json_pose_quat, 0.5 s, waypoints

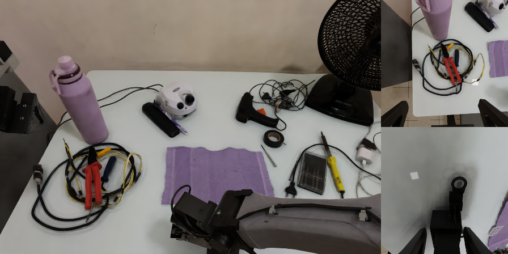R 179 -53 24, 27 -10 -96, 96 -8 28, 49. L 271 352 318, 48 -1 -87, 0 -100 1, 92. Camera -20 18 637, 68 3 -74, 5 -100 0
{"right": {"position": [0.179, -0.053, 0.024], "rotation": [0.126, 0.733, 0.666, 0.068], "gripper": 0.049}, "left": {"position": [0.271, 0.352, 0.318], "rotation": [0.007, 0.968, 0.000, 0.250], "gripper": 0.092}}

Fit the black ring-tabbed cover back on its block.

{"right": {"position": [0.179, -0.053, 0.026], "rotation": [0.123, 0.732, 0.666, 0.070], "gripper": 0.000}}
